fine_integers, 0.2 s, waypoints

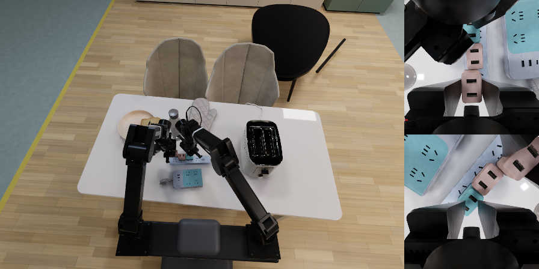R 408 69 87, -5 6 -100, 72 70 0, 17. L 406 145 89, 0 -27 -96, -100 0 0, 26. Camera -93 8 1131, 51 -1 -86, 2 -100 2
40833,6916,8654,-11972,-28269,-515,1737,40637,14511,8859,20763,-20739,2941,2598

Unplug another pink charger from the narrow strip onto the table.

40220,6291,7338,-11961,-28191,-33,1615,40559,14469,9099,20681,-20702,2940,0
